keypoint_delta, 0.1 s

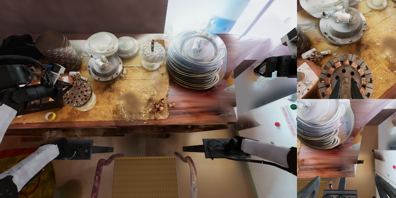R 449 404 274, -1 89 46, 100 1 1, 92. L -369 537 277, 37 72 59, 85 0 -53, 14. Camera 708, 0 93 36, 100 0 0

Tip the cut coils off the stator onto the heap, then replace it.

R500500500 L505512502494504497518506483
